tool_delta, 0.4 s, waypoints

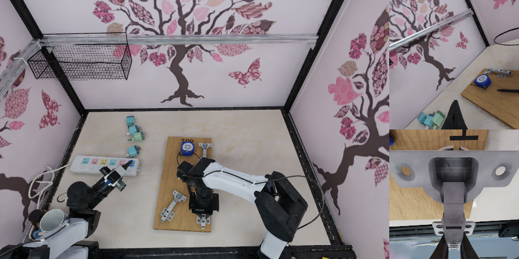R 27 811 255, 0 96 -28, 100 -2 -7, 16. L -241 676 399, 64 -9 76, 69 52 -51, 0. Camera 883, -1 77 63, 100 1 0

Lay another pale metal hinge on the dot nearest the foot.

R506500519502501499484 L499500500500500500500
